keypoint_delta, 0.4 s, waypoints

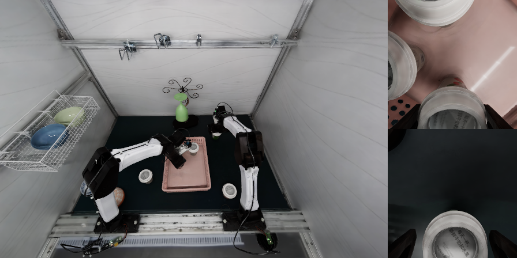R 162 723 595, -6 92 40, 99 0 16, 94. L -93 720 363, 18 97 15, 63 0 -78, 72. Camera 794, 0 76 65, 100 0 0

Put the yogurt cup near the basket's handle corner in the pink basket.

R500500499496499500504500502 L499503499499499504505500497
